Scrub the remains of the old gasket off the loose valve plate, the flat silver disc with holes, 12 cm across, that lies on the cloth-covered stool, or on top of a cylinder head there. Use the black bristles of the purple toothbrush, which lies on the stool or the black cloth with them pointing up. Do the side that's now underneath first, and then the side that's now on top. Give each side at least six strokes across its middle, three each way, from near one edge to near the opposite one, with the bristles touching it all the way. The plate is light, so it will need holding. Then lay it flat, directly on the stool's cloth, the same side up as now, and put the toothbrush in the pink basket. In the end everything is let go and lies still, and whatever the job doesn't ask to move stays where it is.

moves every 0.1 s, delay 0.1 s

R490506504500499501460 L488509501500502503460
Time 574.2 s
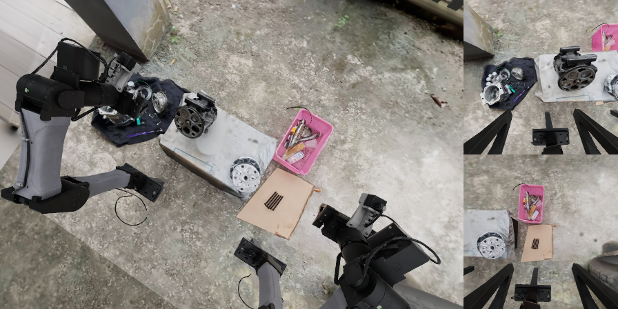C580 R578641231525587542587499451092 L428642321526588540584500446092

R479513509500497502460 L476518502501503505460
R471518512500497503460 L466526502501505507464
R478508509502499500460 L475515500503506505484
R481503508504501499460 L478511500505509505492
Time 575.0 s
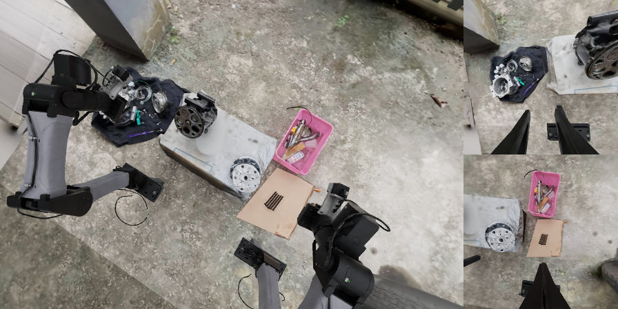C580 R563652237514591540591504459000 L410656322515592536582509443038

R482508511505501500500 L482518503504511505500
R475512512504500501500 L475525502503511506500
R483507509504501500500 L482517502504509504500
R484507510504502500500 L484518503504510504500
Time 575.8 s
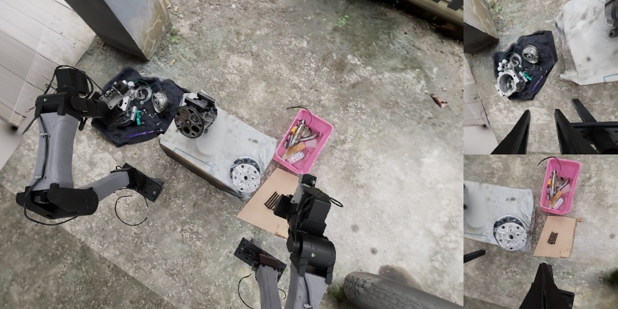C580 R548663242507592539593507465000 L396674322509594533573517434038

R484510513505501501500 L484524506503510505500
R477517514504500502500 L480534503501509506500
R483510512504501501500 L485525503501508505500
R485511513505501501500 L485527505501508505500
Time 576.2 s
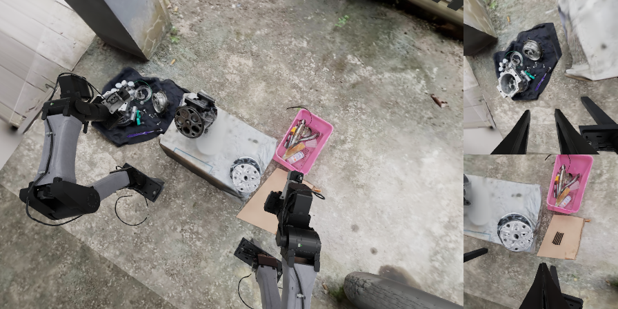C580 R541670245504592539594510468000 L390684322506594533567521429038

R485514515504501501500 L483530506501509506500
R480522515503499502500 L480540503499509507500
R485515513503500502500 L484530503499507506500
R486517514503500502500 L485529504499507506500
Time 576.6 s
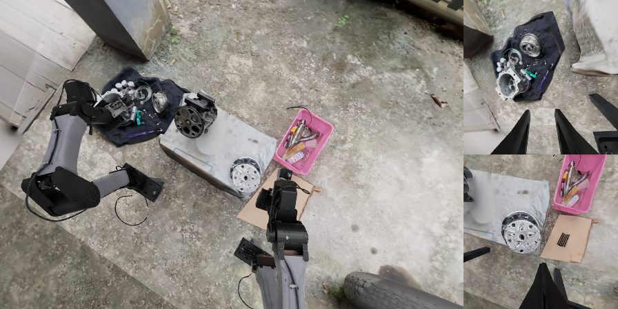C580 R536675247501592540595512471000 L386693323504595531562522425038

R484519516503500502500 L484531506500508507500
R480526516502499503500 L482541503498508507500
R485520514 L485532501498507506500
R487520514503501502500 L485530503499507506500
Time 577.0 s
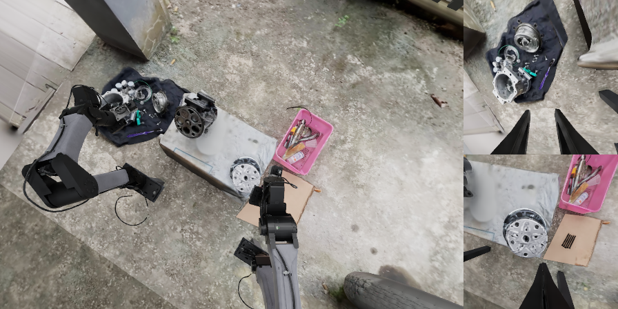C580 R530683250498592539595513473000 L383703324501596529556523420038

R486521516504501502500 L485532505500508506500
R482529515503501501500 L485542502498508507500
R487522513 L488533500497506505500
R494509511503502500500 L488531502498507506500
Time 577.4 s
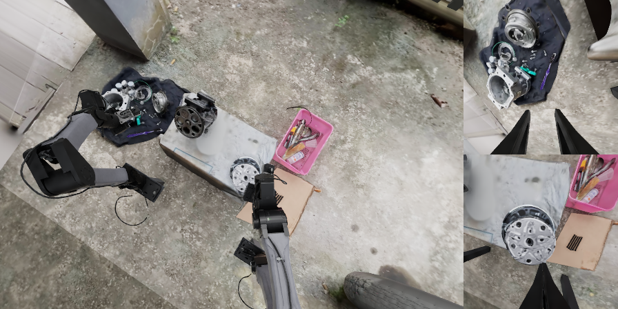C580 R525691252496592539596515474000 L379714324499596526549524416037

R500499510504503500500 L487533505499507506500
R502497507504503500500 L487543501497508506500
R502498505503502499500 L490534498497506505500
R502499504 L489532501498506505500
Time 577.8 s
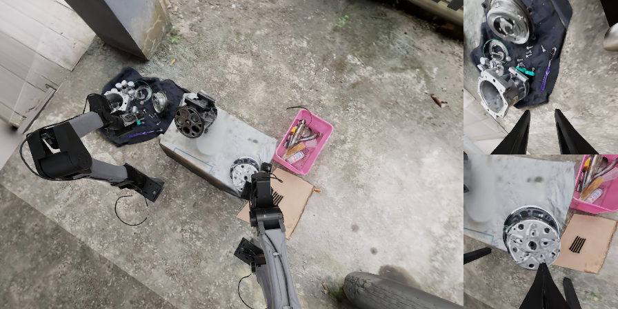C580 R524692254496591541595516474000 L376727325496597523542522412037

R502500502 L488533504499507506500
L488543501496508506500
L491533498496506504500
L491532499497506504500
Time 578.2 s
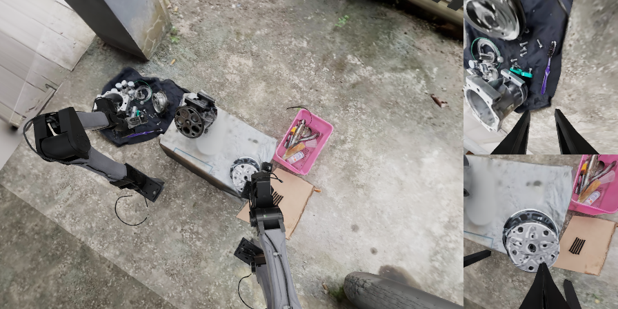C580 R525692255497591542595515473000 L374739326493598520536521409037

L491534502497507505500
L491541501496508505500
L491532501496506504500
L490524507499506504500
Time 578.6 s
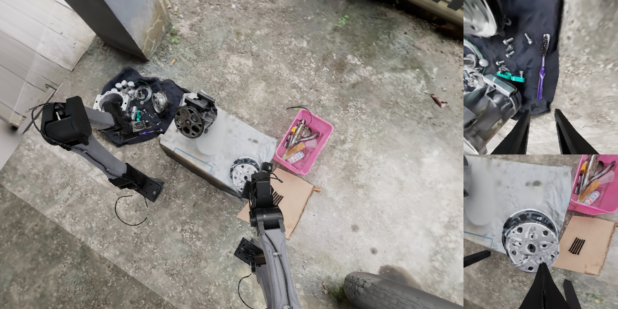C580 R525692255498591542595515473000 L373751324492598516530518406037

L491519510500505504500
L492521506498505503500
L494520501497504502500
L495517500497504502500
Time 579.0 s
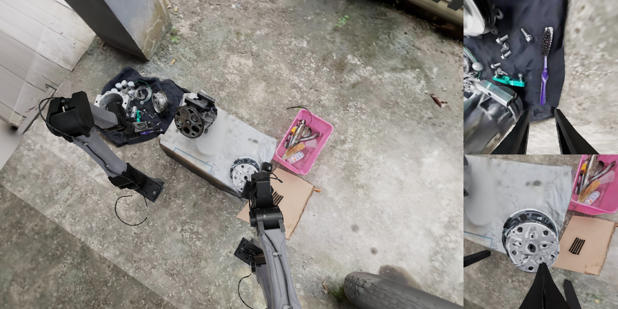C580 R525692255498591542595515473000 L371756328489598517526519405037

L496514499497504502500
L496513498497503501500
L497513497496503501500
L498513497496503501500
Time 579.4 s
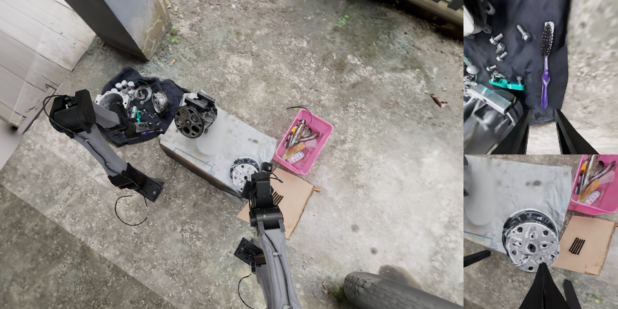C580 R525692255498591542595515473000 L371759329489598517523519405037

L498513496496503501500
L498510495496502501500
L499507494497502500500
L499505495497502500500
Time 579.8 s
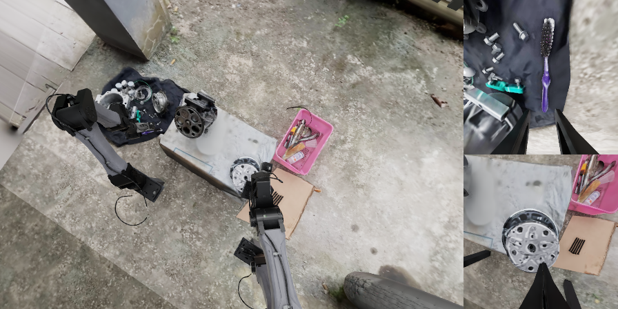C580 R525692255498591542595515473000 L370761329488598517522519404037

L500505494497501500500
L500505493496501500500
L500505493496501500500
L500505494497501500500
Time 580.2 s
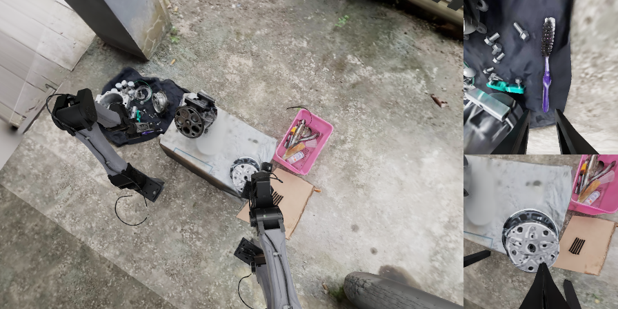C580 R525692255498591542595515473000 L370762330488598517521519404037

L500503495
L500502495
L500501497
L500501497
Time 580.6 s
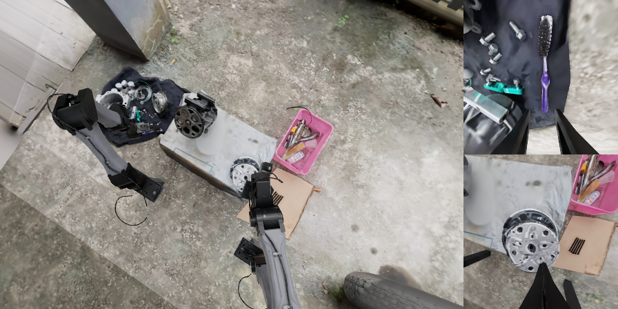C580 R525692255498591542595515473000 L370762329488598516520518404037

L500501497
L500500497
L500500497
L501500498
L501500498
L501500498
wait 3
R500502505 L497514500
R501505511 L493529501
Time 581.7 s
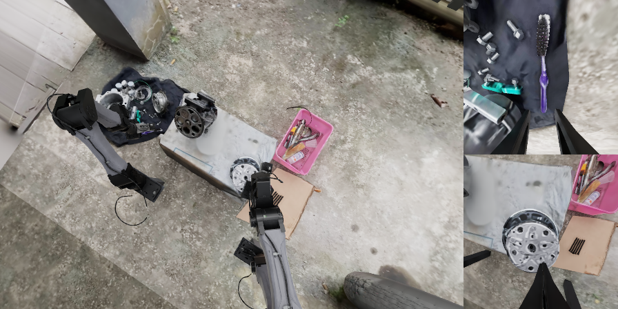C580 R525692255498591542595515473000 L370763328488598515520517404037

R501507514 L490536503
R502511520 L489531511503500501495
R502513524 L490523518506500502495
R501514527 L491518521507501502500
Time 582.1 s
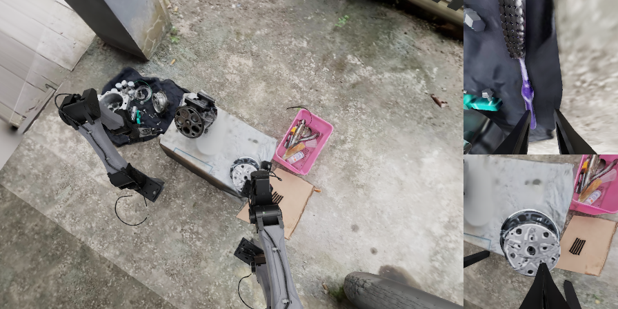C580 R525696257498592540595514473000 L368775325490599509522512403033

R501513529503500501500 L493515517506501502500
R501512526504500501500 L496513511504501501494
R500512522504500501500 L498511506503500501494
R500511517503500501500 L498508506503500501470
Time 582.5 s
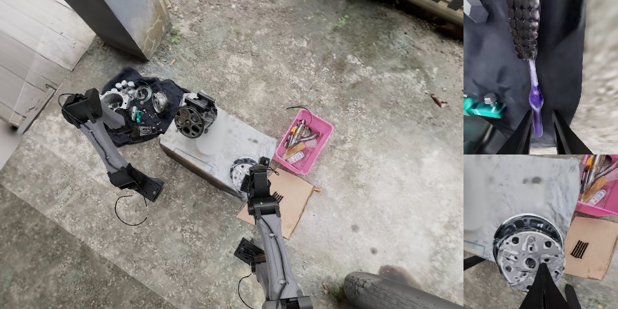C580 R524700261498591540595514473000 L367777328489599511521514403029

R501512512 L498507507503500501473
R501513507 L498505510505500501488
R501514505 L497505511505500501488
R501515504 L498505510505500501488
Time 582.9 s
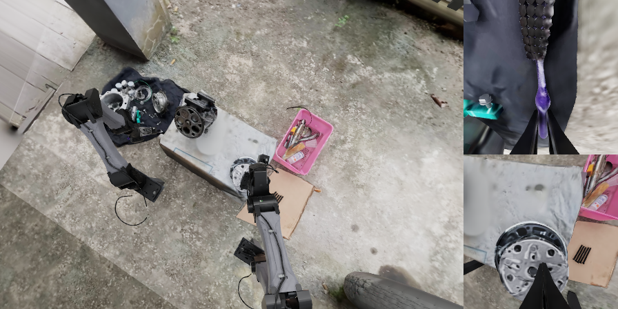C580 R524701263498590543595516473000 L367777327489599510522512403013

R500516503 L498505510505501501490
R500514503 L499495508505500501490
R501512502 L500486506505500501490
R501510503 L501478505504500501490
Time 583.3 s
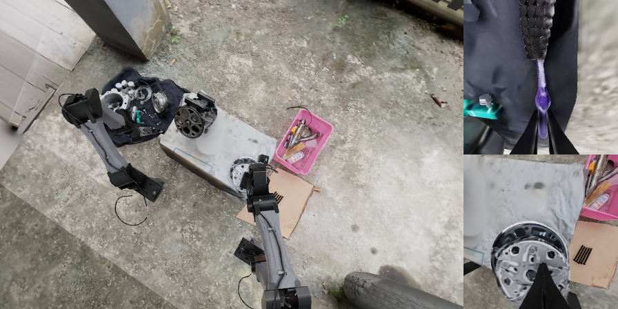C580 R524703264498590543595516473000 L367777327489599510521513403013

R501509502 L501473506504500501490
R501509502 L500469511505500501490
R501510502 L499472513505500501490
R501508501 L501477509504500500490
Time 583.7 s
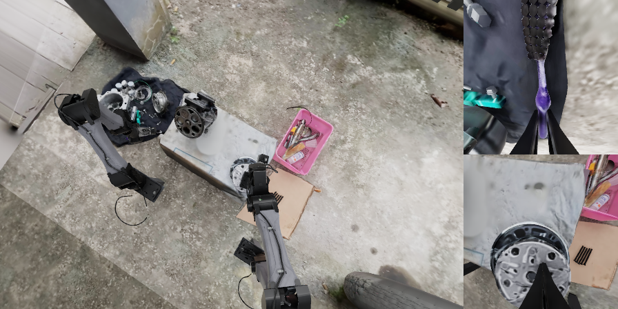C580 R524704264498590543595516473000 L368772326488599511521514403013

R501504501 L502480506
R501503500 L503482505
R501503500 L503481506503501500490
R501502500 L502480508503501500490
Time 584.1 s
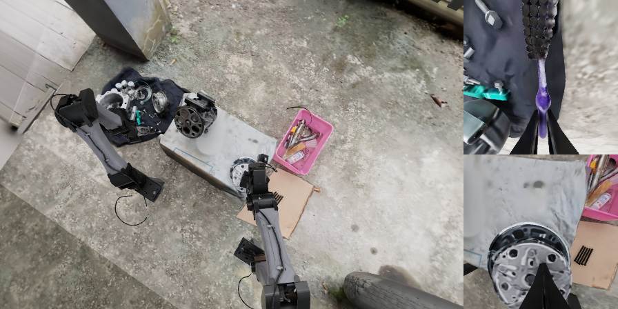C580 R524705264498590543595515473000 L368769325488599511522514403013

R501502500 L502482508503501500490
R501503499 L502485509504500500490
R501502499 L502488508503500500490
R501502499 L502490507503500500490
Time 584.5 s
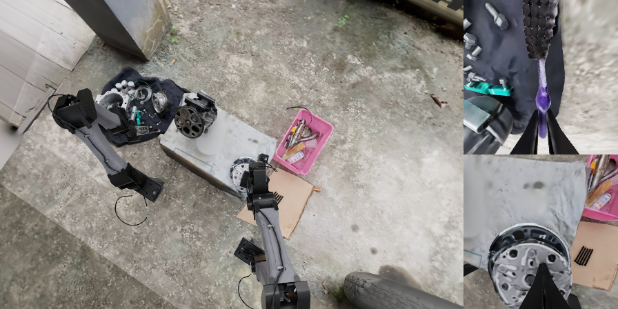C580 R524705265497590543595516473000 L368766325488599511522514403013

R501502498 L501490509504500500490
R500502498 L501490510504500500490
R500502498 L501491509504500500490
R500502498 L501494506
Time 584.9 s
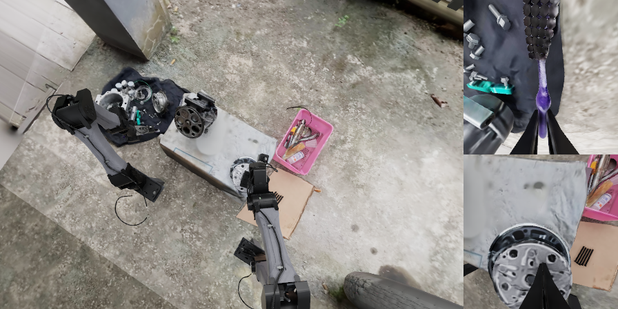C580 R524705265497590543595516473000 L368765326488598513522515404013

R500502499 L502498503
R500502498 L503500501
R500502498 L503500502
R501502498 L502500502
